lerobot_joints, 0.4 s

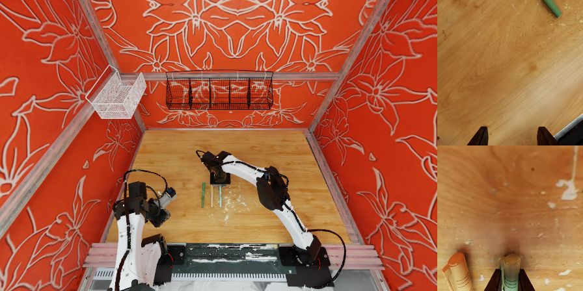R joints 48 140 120 -69 1 48, 320 53 15, 3 1 -100, 1 -100 -1, 16. L joints 17 45 38 -70 18 56, 144 293 101, 30 -24 -92, -64 -76 -1, 46. Camera -127 53 880, 64 1 -76, 1 -100 -1
{"right_j1.pos": 48.4, "right_j2.pos": 139.7, "right_j3.pos": 120.1, "right_j4.pos": -68.8, "right_j5.pos": 1.4, "right_j6.pos": 48.0, "right_grip.pos": 17, "left_j1.pos": 17.0, "left_j2.pos": 44.8, "left_j3.pos": 37.5, "left_j4.pos": -70.1, "left_j5.pos": 18.3, "left_j6.pos": 55.5, "left_grip.pos": 49}

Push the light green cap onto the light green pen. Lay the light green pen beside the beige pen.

{"right_j1.pos": 48.5, "right_j2.pos": 140.5, "right_j3.pos": 121.7, "right_j4.pos": -70.6, "right_j5.pos": 1.1, "right_j6.pos": 47.8, "right_grip.pos": 0, "left_j1.pos": 17.0, "left_j2.pos": 44.7, "left_j3.pos": 37.5, "left_j4.pos": -70.1, "left_j5.pos": 18.3, "left_j6.pos": 55.5, "left_grip.pos": 50}
